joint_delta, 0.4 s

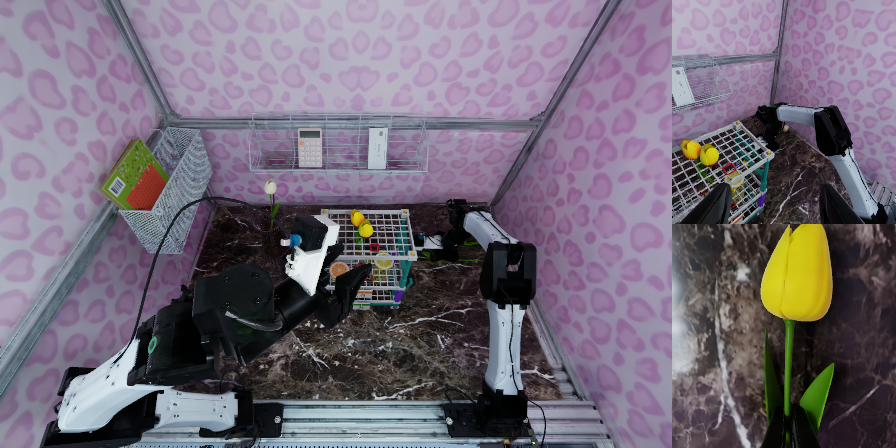R joints -2 139 115 -64 -17 -87, 472 -273 17, 2 28 -96, 100 -9 0, 4. L joints -77 65 101 -45 -29 -11, 151 42 519, 67 -72 -15, -71 -69 12, 55. Camera -81 59 886, 63 1 -77, 0 -100 -1

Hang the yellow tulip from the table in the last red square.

R500484545424501499496 L500500500500500500501
